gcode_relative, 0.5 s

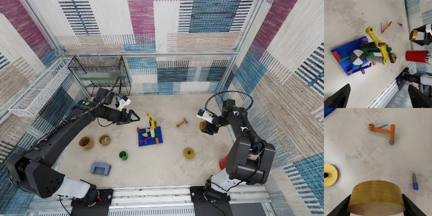R 333 -330 127, 27 39 -88, 83 -55 1, 70. L 319 90 240, 16 -69 -70, -26 -72 65, 87. Camera -45 -60 794, 62 -1 -78, -3 -100 -1

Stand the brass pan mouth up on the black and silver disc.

T1 G91 G1 X1.6 Y40.0 Z26.9 A11.9 B-5.6 C-5.2 S29.2
T2 G91 G1 X24.9 Y-49.1 Z31.4 A-10.1 B1.9 C-6.6 S88.3
